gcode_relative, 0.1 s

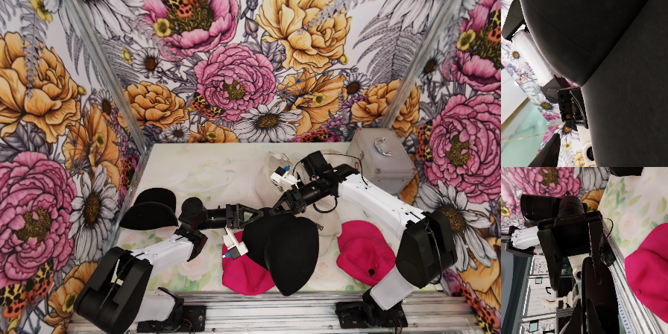R 225 -9 244, -33 90 -27, 27 -19 -94, 5. L 216 35 243, 2 -100 8, 38 -6 -92, 48. Camera -133 58 866, 65 0 -76, -2 -100 -1

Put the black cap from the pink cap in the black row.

T1 G91 G1 X0.0 Y0.0 Z0.0 A0.0 B0.0 C0.0 S0.0
T2 G91 G1 X-0.4 Y7.6 Z-0.8 A0.1 B0.0 C-0.2 S47.9
